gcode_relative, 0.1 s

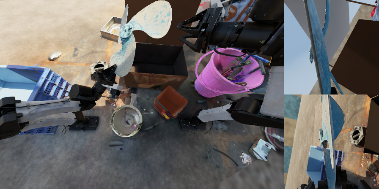R 227 -131 517, 55 77 -33, 16 -49 -86, 50. L 206 124 361, 61 -62 48, 18 -49 -86, 1. Camera -84 16 710, 39 -5 -92, -1 -100 5

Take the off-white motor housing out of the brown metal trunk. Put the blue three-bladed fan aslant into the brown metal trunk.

T1 G91 G1 X7.5 Y10.0 Z-4.2 A-0.5 B0.2 C-0.2 S42.3
T2 G91 G1 X0.7 Y0.7 Z0.1 A0.0 B0.0 C0.0 S0.0
